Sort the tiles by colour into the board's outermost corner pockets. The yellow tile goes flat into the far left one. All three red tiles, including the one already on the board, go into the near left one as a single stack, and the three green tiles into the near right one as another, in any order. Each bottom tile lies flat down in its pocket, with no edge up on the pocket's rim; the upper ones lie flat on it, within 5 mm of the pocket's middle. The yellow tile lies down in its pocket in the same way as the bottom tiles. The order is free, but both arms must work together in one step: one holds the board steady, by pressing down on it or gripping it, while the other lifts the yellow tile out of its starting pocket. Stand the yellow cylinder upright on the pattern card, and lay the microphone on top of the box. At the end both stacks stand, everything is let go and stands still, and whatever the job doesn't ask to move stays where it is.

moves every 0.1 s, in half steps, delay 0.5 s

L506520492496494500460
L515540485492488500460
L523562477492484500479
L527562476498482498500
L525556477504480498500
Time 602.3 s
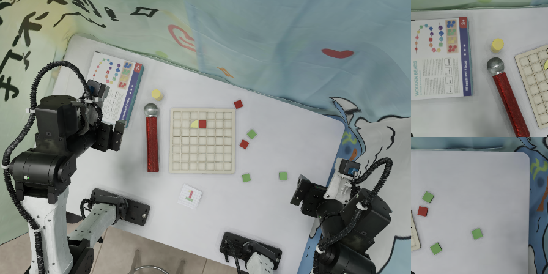C588 R571684229513588546596500473094 L444685269515588545595501468085

L525552483506478498500
L525554487506478498500
L527558487506478498500
L516536495508482496500
L518536497508480496500
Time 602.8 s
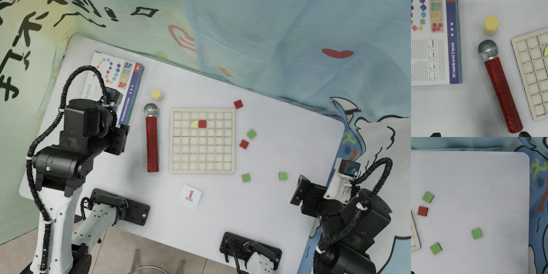C588 R571684229513588546596500473094 L448700263512593535596498473055

L520540495508480496500
L527558486504480498500
L519540491506484498500
L516540501506480496500
L516542507506478496500
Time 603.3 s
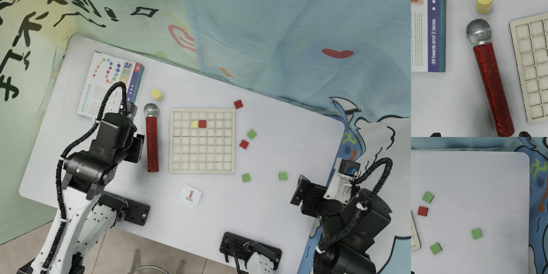C588 R571684229513588546596500473094 L453713258508594533598499481055

L516546503504480496500
L512544507502480498500
L509538515502480500500
L507536516502482502500
L505524512502486502500
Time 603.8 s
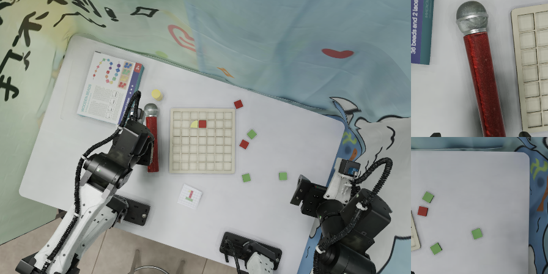C588 R571684229513588546596500473094 L457725255505595530599499488055

L501520512502486502500
L499518512500486502500
L497522510498488502500
L496522508498488504500
L496520508500490504500
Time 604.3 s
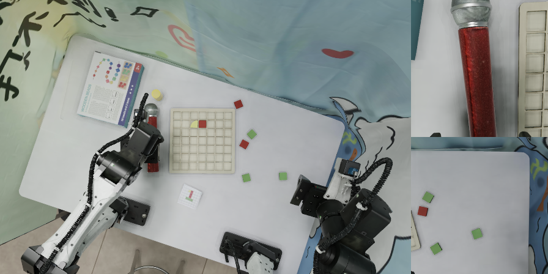C588 R571684229513588546596500473094 L459734255502596529600499498055

L495518510500492502500
L493518510502494502500
L496514508
L496508506
L494504506
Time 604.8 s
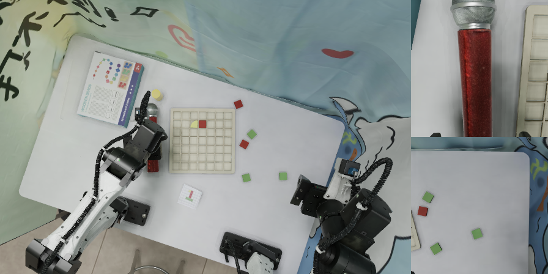C588 R571684229513588546596500473094 L460737256500596527600499503055

L494504504
L494504502
L492504502
L492504502
L494504502
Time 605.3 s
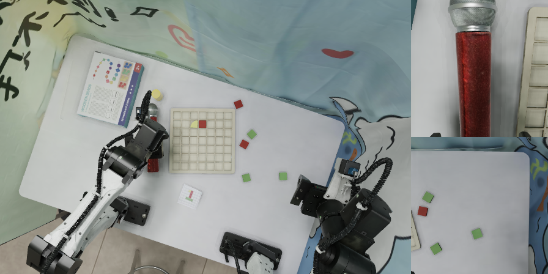C588 R571684229513588546596500473094 L460739257501596528600498504055

L496502502
hold
hold
hold
hold
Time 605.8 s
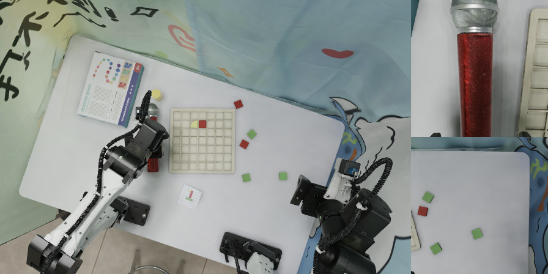C588 R571684229513588546596500473094 L460739257499596528600499505055

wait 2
L498514502
L496528506
L497546512
L501550516
L507538518
L509530521504508498500
L511522521504508496500
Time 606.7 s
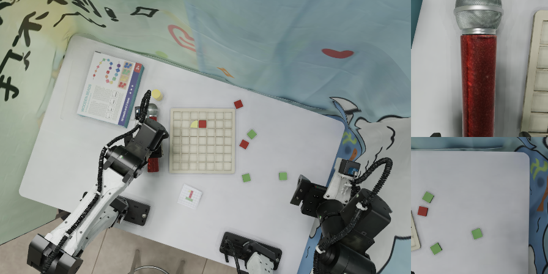C588 R571684229513588546596500473094 L459741257498596528600500506055

L509522517504508498500
L507520512502508498500
L509518511502508498500
L507516510502506498500
L508512506502506498500
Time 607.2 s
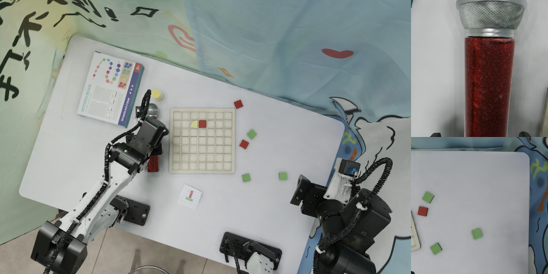C588 R571684229513588546596500473094 L458750259497596527600501508055

L506512506500506498500
L506514508500506498500
L506514506500506498500
L506508502500506498500
L508502500500506498500
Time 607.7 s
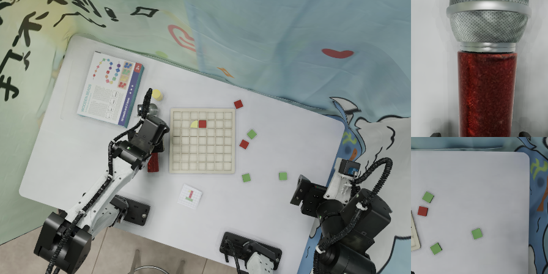C588 R571684229513588546596500473094 L458754261497596528600501507055

L508500500500506498500
L506500500500506498500
L506500500498506498500
L506500498498506498500
L506500498
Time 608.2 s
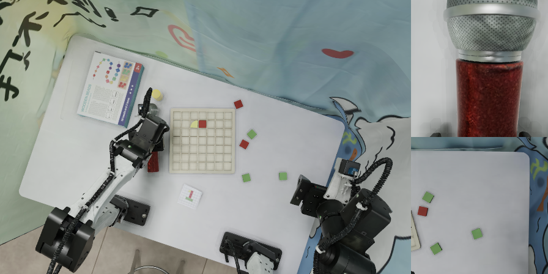C588 R571684229513588546596500473094 L458756262497596528600501508055

L504500498
L504500498
hold
hold
hold
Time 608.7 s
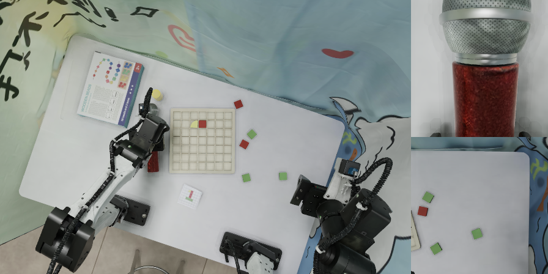C588 R571684229513588546596500473094 L458756262498596528600501505055

hold
hold
L500500502500500500492
L500500502500500500492
L500500502500500500484
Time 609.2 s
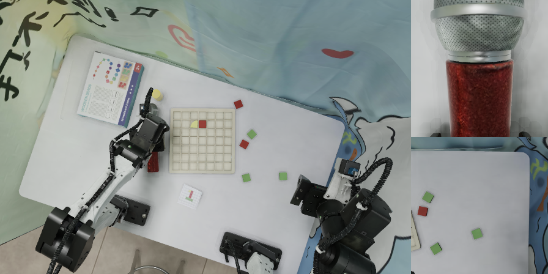C588 R571684229513588546596500473094 L459756261499596528600500504055

L500498502500500500484
L500498502500500500484
L500498500500500500484
L500498502502500500484
L500498500502500500492
L500498500500500500492
L498480498500500502492
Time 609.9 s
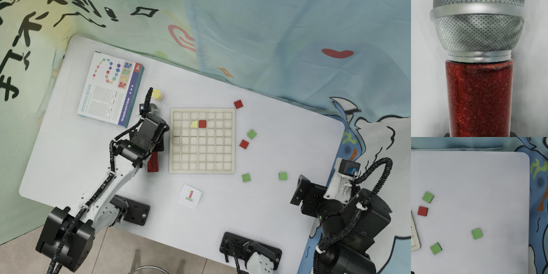C588 R571684229513588546596500473094 L459756261499596527600500505036

L496462494
L495424490
L493388486
L480364493
L464360496
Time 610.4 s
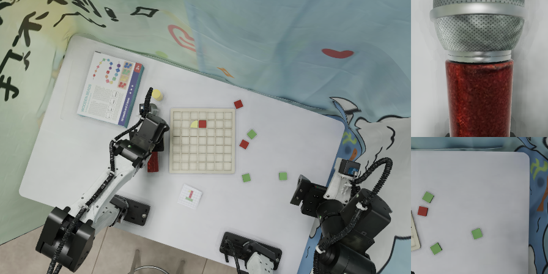C588 R571684229513588546596500473094 L459756261499596527600500505035

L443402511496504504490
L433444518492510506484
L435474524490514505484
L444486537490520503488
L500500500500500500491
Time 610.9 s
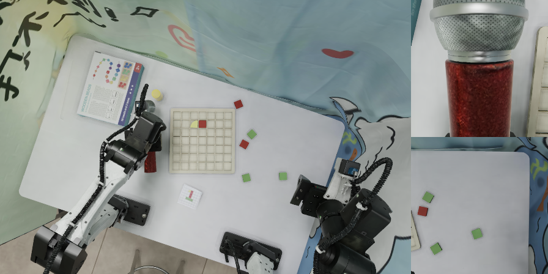C588 R571684229513588546596500473094 L458737264501595532600497505028

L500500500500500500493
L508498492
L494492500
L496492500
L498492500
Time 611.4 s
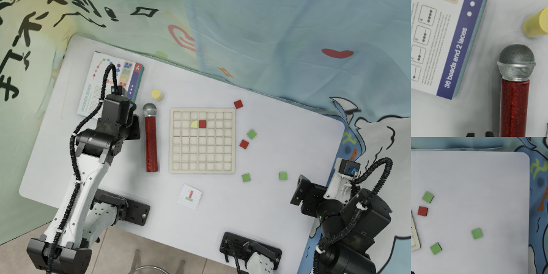C588 R571684229513588546596500473094 L444731271498596529600500506001

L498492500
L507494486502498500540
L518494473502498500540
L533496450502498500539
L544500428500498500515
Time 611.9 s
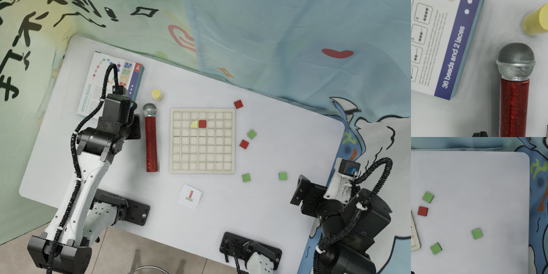C588 R571684229513588546596500473094 L446732270499596528600500505000

L528504437498496502508
L519510441496492502500
L515514445496490504500
L515516447496494506500
L513518455498494504500
L504522466498492506500
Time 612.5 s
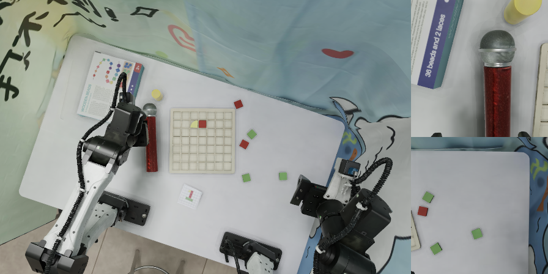C588 R571684229513588546596500473094 L454730263502595531600498502054

L502524472498492506500
L499522484500494504500
L496522492502494504500
L496522498
L500516502
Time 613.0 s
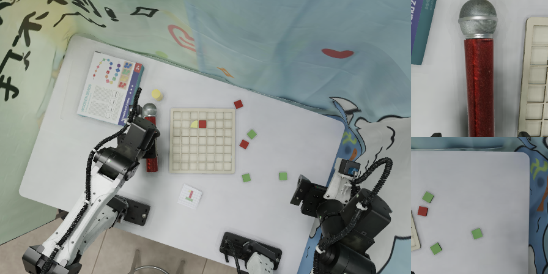C588 R571684229513588546596500473094 L458733256501596529600498503054

L500516506
L500518506
L500518506
L498516504
L498512504
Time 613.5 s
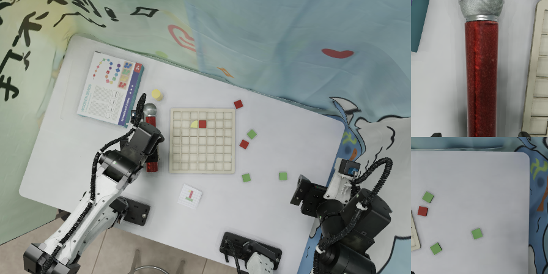C588 R571684229513588546596500473094 L458737254500596527600499505054

L496512502
L496512500
L496512500
L496508498
L500504500
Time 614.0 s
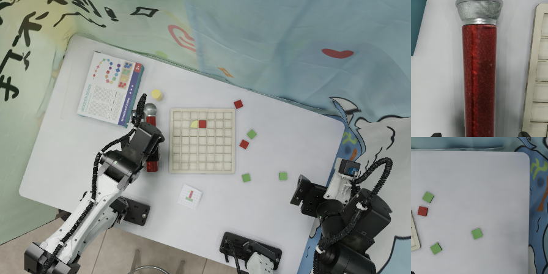C588 R571684229513588546596500473094 L458738255501596529600498505054

hold
hold
hold
hold
hold
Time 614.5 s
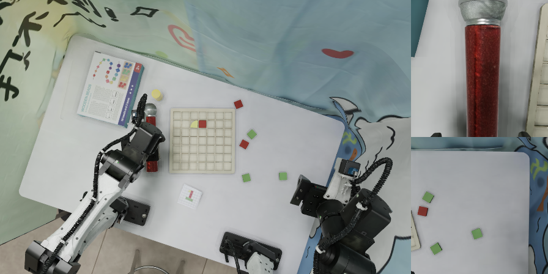C588 R571684229513588546596500473094 L457739255499596529600500506054

L500514506
L501528514498502500500
L501548522
L503552526
L503540526
L505530526502504494500
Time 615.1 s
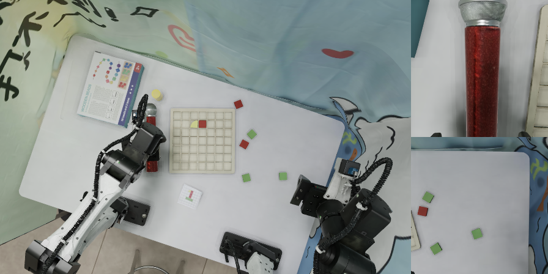C588 R571684229513588546596500473094 L458739255498596530600500506054

L507524524502504494500
L505526520500504494500
L505524514500506494500
L505520512500504494500
L505516512500504494500
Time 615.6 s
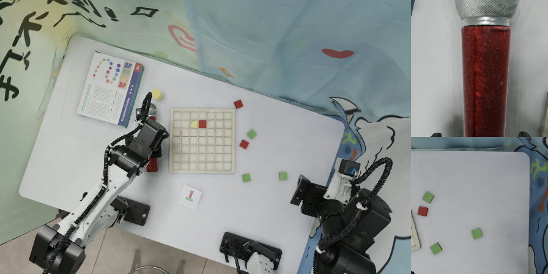C588 R571684229513588546596500473094 L457749258496596527600502506054

L505512510500504494500
L506514508498504496500
L504516508498504496500
L504514506
L502508504498504496500
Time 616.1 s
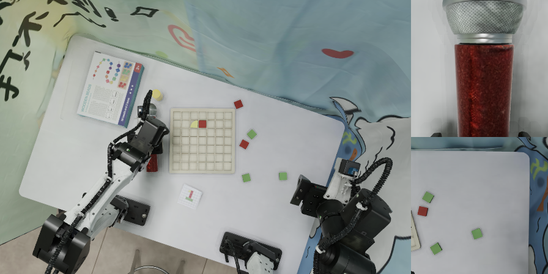C588 R571684229513588546596500473094 L458754260497596528600502506054

L502502504498504494500
L502502504
hold
hold
hold
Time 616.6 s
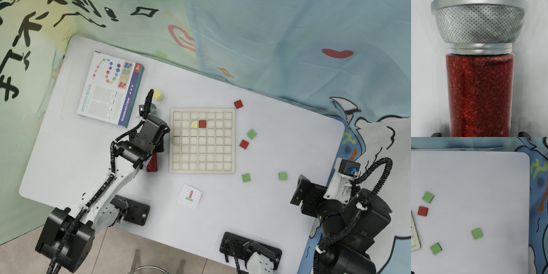C588 R571684229513588546596500473094 L458756261497596528600502505054

hold
hold
hold
hold
hold
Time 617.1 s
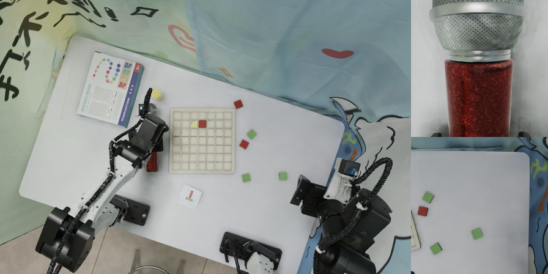C588 R571684229513588546596500473094 L458757262499596528600500505054

L500500500500498502492
L500500500500498502492
L500500500502498500484
L500498500502498500484
L500496500502498500484
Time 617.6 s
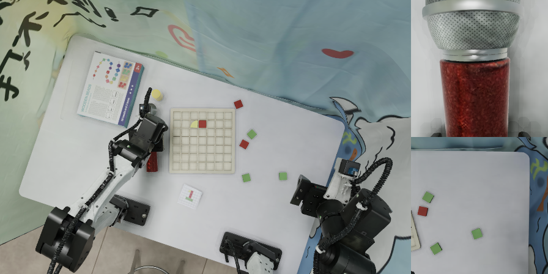C588 R571684229513588546596500473094 L458757261500596527600499504054

L500496500502498500484
L500496502502498500484
L498496502502498500492
L498496502502498500492
L496478498502498500492
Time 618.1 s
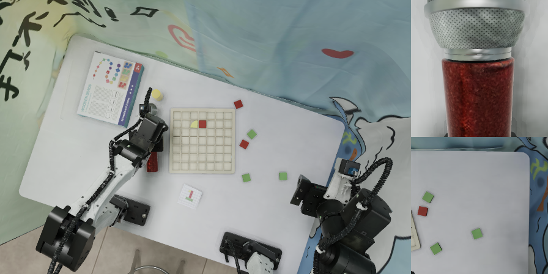C588 R571684229513588546596500473094 L458757261500596527600500504036

L496460496
L493424490
L491390485
L478366497
L466362504
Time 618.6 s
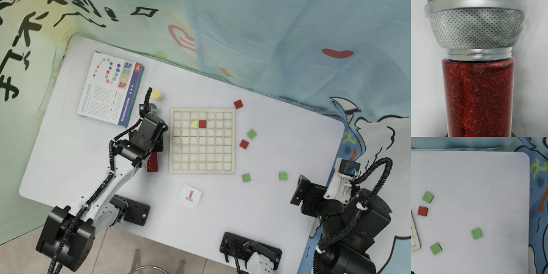C588 R571684229513588546596500473094 L458757261500596527600499504035

L445402519494506506490
L434440528490512507490
L436468534490520507490
L447484545490526503490
L455488556492528502490
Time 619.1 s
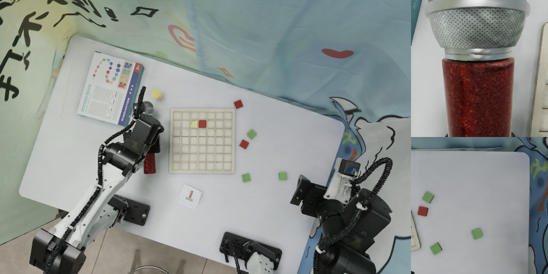C588 R571684229513588546596500473094 L457739262501595532600496507035

L456488564496528498490
L458486570498530498490
L458486574500530496490
L460484578502530496490
L461492580502528494490
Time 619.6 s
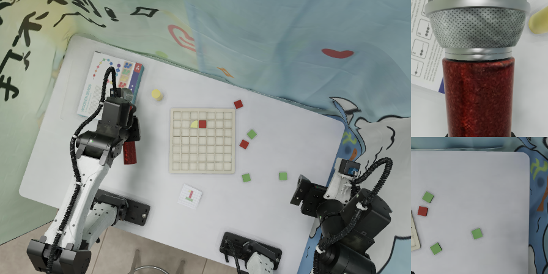C588 R571684229513588546596500473094 L442732271497596528600501506035

L461500582502528494490
L464506578504526494490
L472524571504528494490
L482534563506528494490
L493530554508524494490
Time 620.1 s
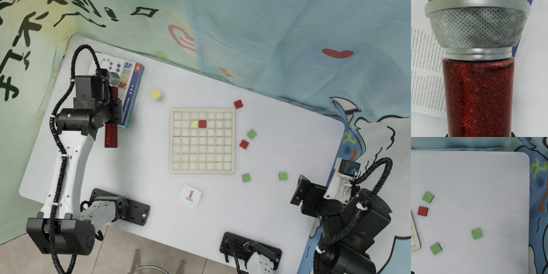C588 R571684229513588546596500473094 L431732283499597526600502498035

L499528548510524495490
L502522542510522495490
L502526536508520494490
L502530528506520494490
L505530522504518494490
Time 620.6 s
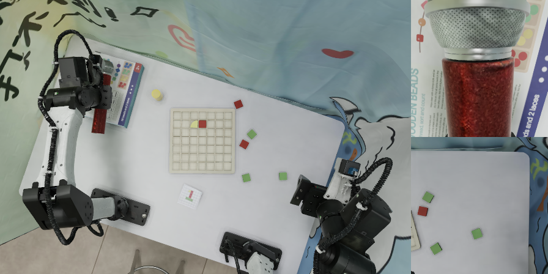C588 R571684229513588546596500473094 L424740292502598522599501488035

L505528518504518494490
L505526514502516496490
L505528512502514494490
L505528512502510494490
L505528510500508494490
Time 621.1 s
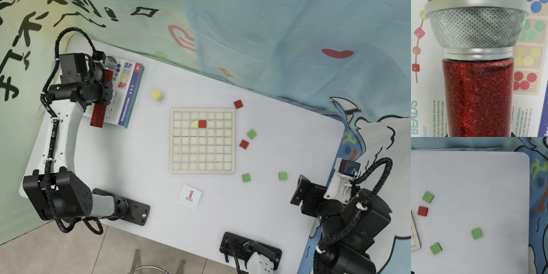C588 R571684229513588546596500473094 L423743297503597525598502480035

L505522510500508494490
L505516510500508494490
L506512508500508494490
L506512506500508494490
L506512506500506494490
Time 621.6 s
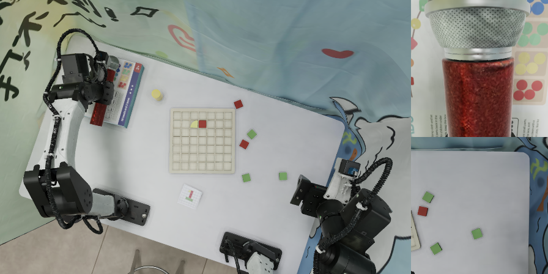C588 R571684229513588546596500473094 L423746298504596526597503476035

L506512506500506494490
L506510504500506494490
L504506502500504496490
hold
hold
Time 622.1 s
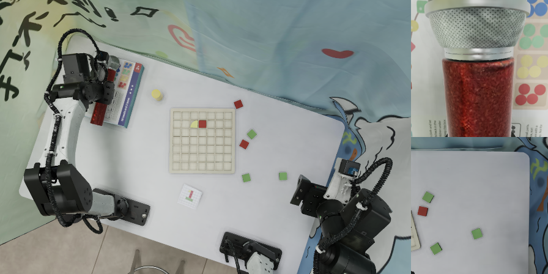C588 R571684229513588546596500473094 L424747298504596526597502475035

hold
hold
hold
L498500500500500500522
L498500500500500500522
